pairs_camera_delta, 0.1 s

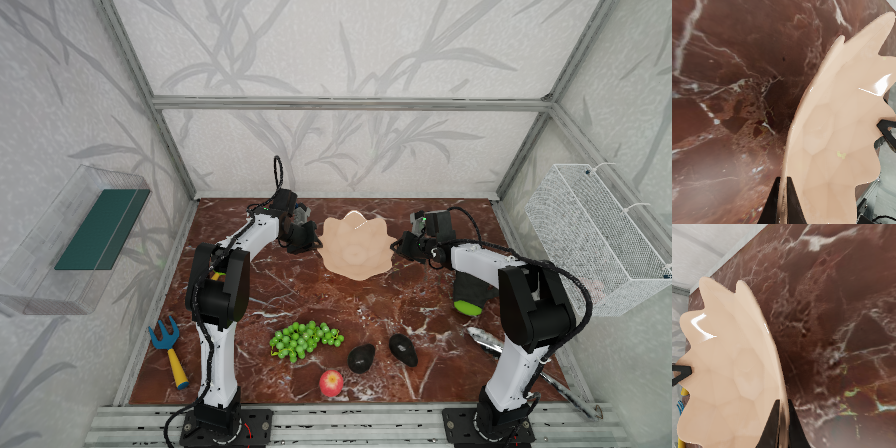R 176 70 989, -56 3 83, 76 40 51, 5. L -51 63 984, 60 31 74, 79 -39 -47, 5. Camera 893, 1 -64 -77

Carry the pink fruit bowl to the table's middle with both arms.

R: position x=-29 y=-5 z=+20 rotation rx=-2.3 ry=+1.1 rz=+2.1 grip=-5 | L: position x=-29 y=-6 z=+26 rotation rx=-1.0 ry=+2.1 rz=+0.3 grip=-5
